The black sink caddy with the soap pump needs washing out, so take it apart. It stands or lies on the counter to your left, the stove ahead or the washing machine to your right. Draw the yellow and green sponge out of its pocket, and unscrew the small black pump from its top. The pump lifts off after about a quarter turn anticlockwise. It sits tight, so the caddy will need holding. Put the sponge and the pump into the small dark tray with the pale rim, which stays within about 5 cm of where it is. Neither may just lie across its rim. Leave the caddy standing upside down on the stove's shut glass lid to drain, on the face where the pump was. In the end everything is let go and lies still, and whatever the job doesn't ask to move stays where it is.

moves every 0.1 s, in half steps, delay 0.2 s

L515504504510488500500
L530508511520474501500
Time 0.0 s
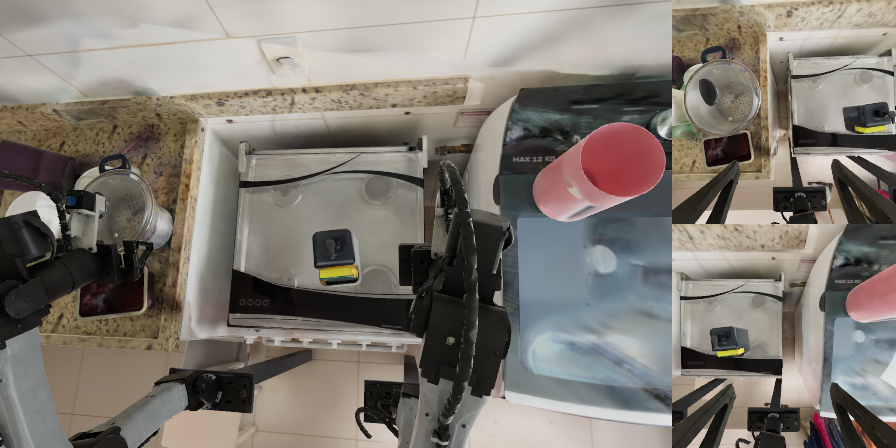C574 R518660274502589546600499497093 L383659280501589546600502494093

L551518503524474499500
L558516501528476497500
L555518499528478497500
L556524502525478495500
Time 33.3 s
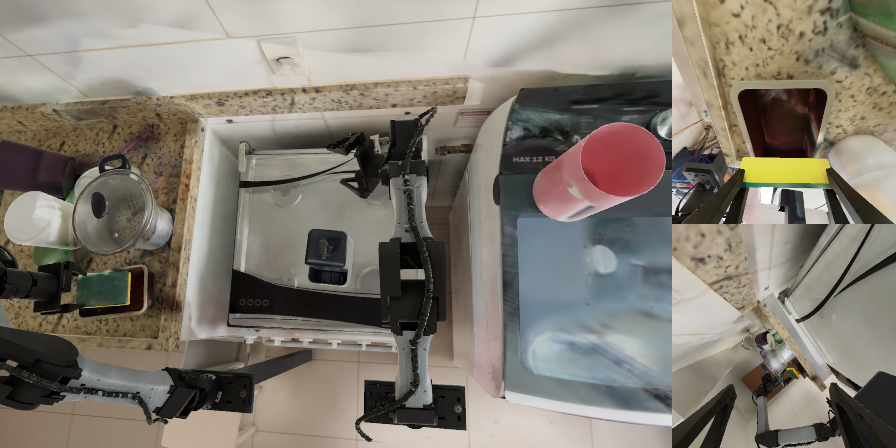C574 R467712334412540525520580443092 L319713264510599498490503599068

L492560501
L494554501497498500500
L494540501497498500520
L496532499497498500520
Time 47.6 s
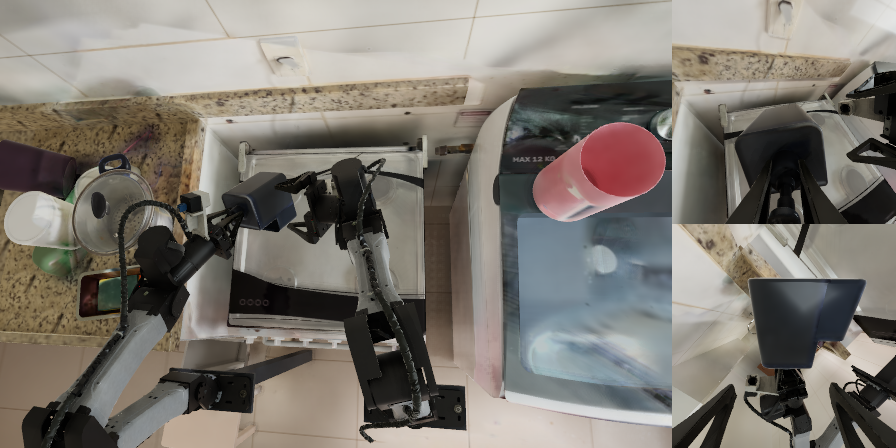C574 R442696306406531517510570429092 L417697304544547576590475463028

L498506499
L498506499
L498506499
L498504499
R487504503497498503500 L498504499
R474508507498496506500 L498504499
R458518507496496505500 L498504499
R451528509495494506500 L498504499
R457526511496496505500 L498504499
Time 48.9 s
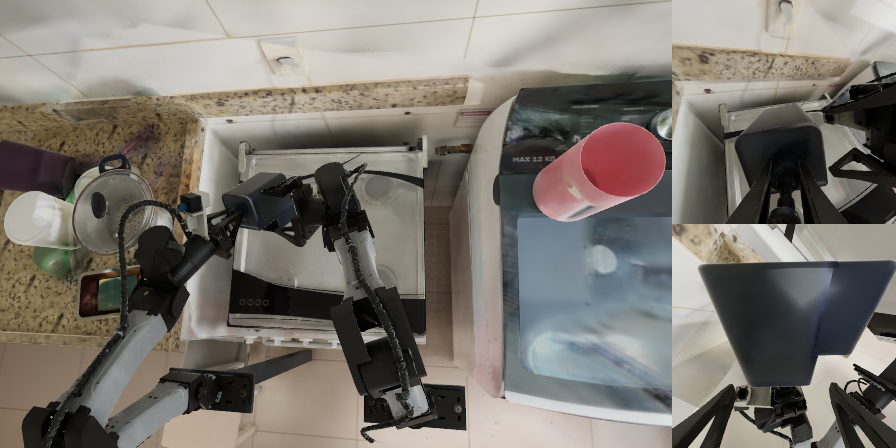C574 R433700305405529511512567427092 L417698304544548576590475464028

R473510520
R475512518
R476512517
R479512516
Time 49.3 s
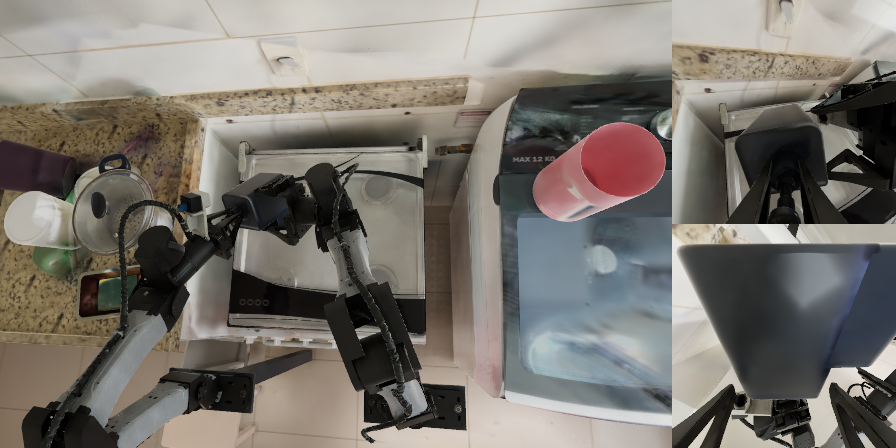C574 R429700306405528512511568427092 L416698304544548576590475464028

R484510516
R484510516
R483512514500500500500
R481512513
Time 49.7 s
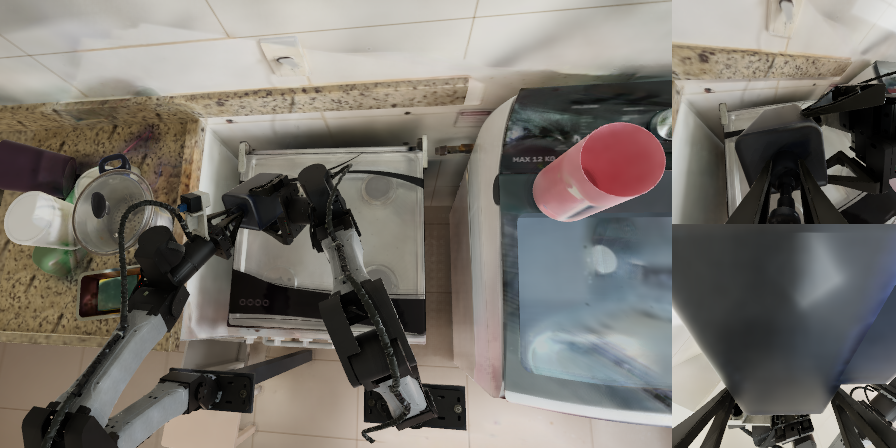C574 R426701306405528512511568427092 L416698304544548576590475464028

R485512511
R492512509
R497512510500502500468
R498510512500502500468
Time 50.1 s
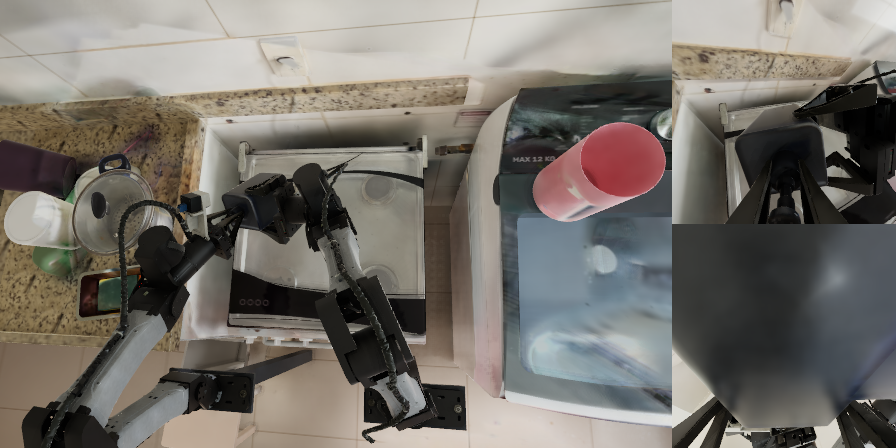C574 R423701307405528511512568427092 L416698304544548576590475464028

R498510512500502500477
R500510510500502500476
R501508508500502500476 L504500498
R502508507 L504500498
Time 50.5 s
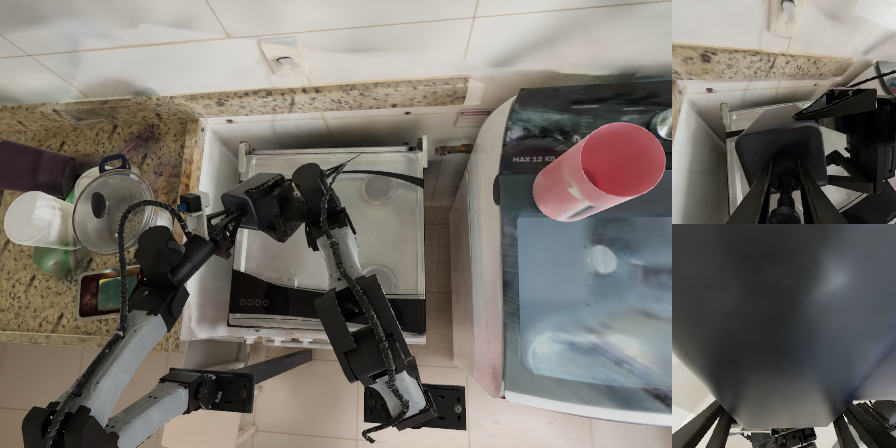C574 R423701307404528510512568427084 L416698304543548576590476465028

R504506508 L506500499
R505506507 L507500498
R503506505 L507500498
R503506505 L507498498
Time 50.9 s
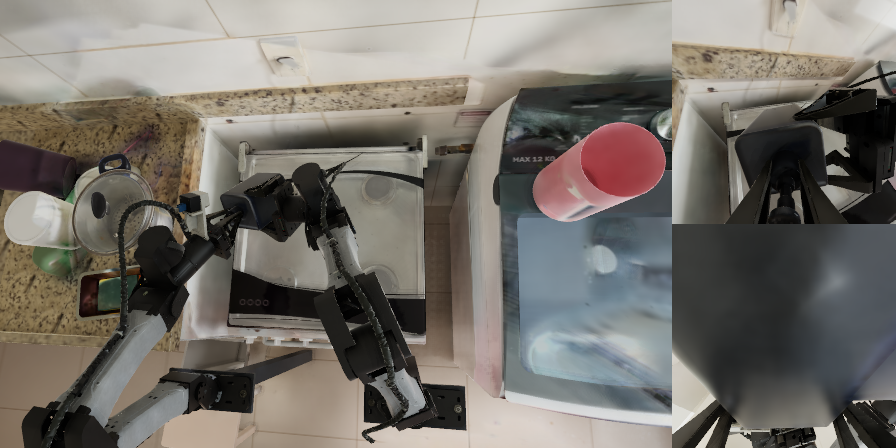C574 R422702307404527510512568428084 L416698305542548577591476465028

R502504504 L504498498
R502504504 L504498498
R502504504 L504498498
R502504504 L504498498
R502504504 L504498498
R500504503 L504498498
R502504504 L504498498
R502504504
R500504503
R500504503
R502504501
R502504501
R502504501
R502504501 L500500500493492489490
R502504501 L496500502487480479490
R503504503 L496502502481472469490
R502504501 L494502501478464464490
